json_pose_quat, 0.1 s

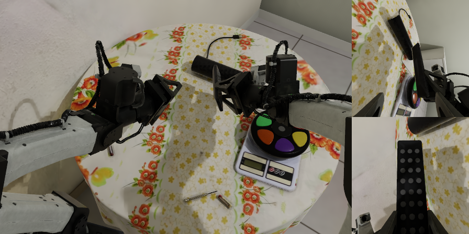R 424 12 140, 40 78 -48, -14 -47 -87, 40. L 347 134 173, 81 -44 -38, 17 -45 88, 70. Camera -120 -2 719, 59 15 -80, 26 -97 0
{"right": {"position": [0.424, 0.012, 0.140], "rotation": [0.489, -0.844, 0.166, -0.143], "gripper": 0.040}, "left": {"position": [0.347, 0.134, 0.173], "rotation": [0.428, 0.771, 0.307, 0.358], "gripper": 0.070}}

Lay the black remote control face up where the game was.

{"right": {"position": [0.429, 0.031, 0.108], "rotation": [0.307, -0.917, 0.115, -0.227], "gripper": 0.025}, "left": {"position": [0.293, 0.193, 0.144], "rotation": [0.245, 0.877, 0.226, 0.347], "gripper": 0.071}}
